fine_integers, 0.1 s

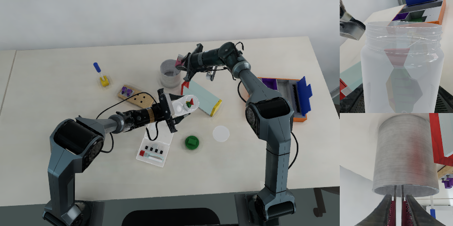R 526 -65 115, 30 68 -67, -92 39 -2, 16. L 357 -68 97, 35 -89 -30, -91 -25 -34, 63. Camera 10 -5 860, 39 -1 -92, -5 -100 -1
52577,-6535,11453,-13204,19671,5642,1567,35745,-6816,9658,15756,-15433,14837,6283

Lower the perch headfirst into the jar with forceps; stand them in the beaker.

52009,-6550,11164,-13369,19678,5774,1472,35747,-6815,9656,15742,-15439,14862,2286
